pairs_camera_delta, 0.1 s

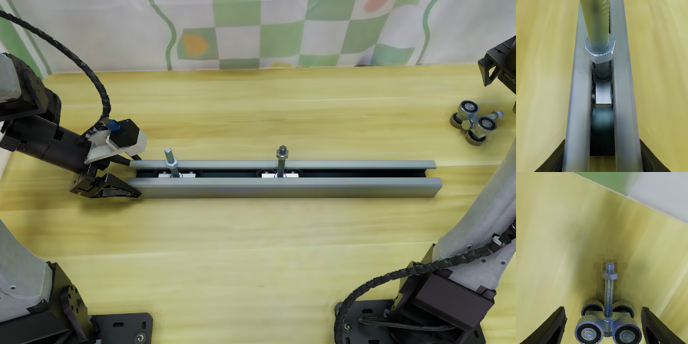R 454 -145 671, 21 41 89, 43 78 -46, 71. L -208 11 619, 70 38 61, 2 84 -55, 55. Camera 554, 2 -55 -84

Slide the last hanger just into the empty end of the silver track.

R: position x=+0 y=+12 z=+2 rotation rx=-2.5 ry=+0.3 rz=+1.5 grip=+2 | L: position x=+0 y=+0 z=+0 rotation rx=-0.1 ry=+0.0 rz=+0.0 grip=-42
